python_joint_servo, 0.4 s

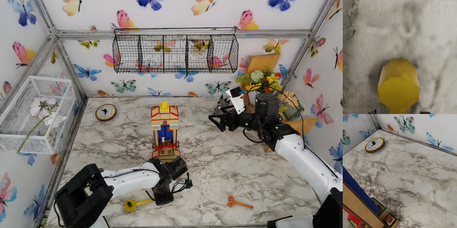R joints 9 80 65 -12 -35 0, 385 -118 277, 59 72 -37, 68 -69 -26, 85. L joints -54 93 52 -47 2 23, 158 91 26, 1 -4 -100, -97 -23 0, 34. Camera -120 62 867, 65 0 -76, -1 -100 0
right.servo_j([0.164, 1.396, 1.143, -0.208, -0.609, 0.003])
right.gripper.move(0.085)
left.servo_j([-0.937, 1.620, 0.902, -0.813, 0.036, 0.409])
left.gripper.move(0.034)

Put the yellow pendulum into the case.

left.servo_j([-0.932, 1.617, 0.884, -0.799, 0.036, 0.414])
left.gripper.move(0.033)
